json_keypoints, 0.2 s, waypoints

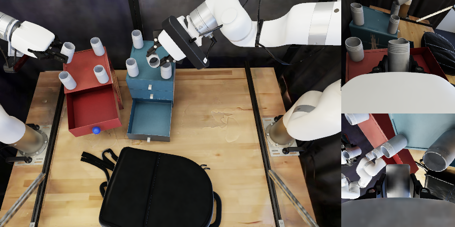R 168 -13 343, -19 77 -61, -39 -63 -67, 40. L 212 297 323, -21 -85 -48, -96 8 28, 40. Camera -328 -54 946, 43 -1 -90, -4 -100 -1
{"right": {"points": [189.9, -105.7, 416.4, 179.4, 5.7, 363.7, 155.8, -31.9, 323.2]}, "left": {"points": [237.8, 398.7, 380.4, 183.3, 299.1, 331.3, 241.1, 294.2, 314.4]}}

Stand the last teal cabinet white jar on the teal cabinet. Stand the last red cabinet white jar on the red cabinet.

{"right": {"points": [239.4, -131.7, 410.3, 222.7, -26.9, 353.5, 208.9, -36.7, 342.9]}, "left": {"points": [267.2, 425.7, 346.7, 229.7, 316.3, 313.3, 249.0, 312.8, 309.2]}}
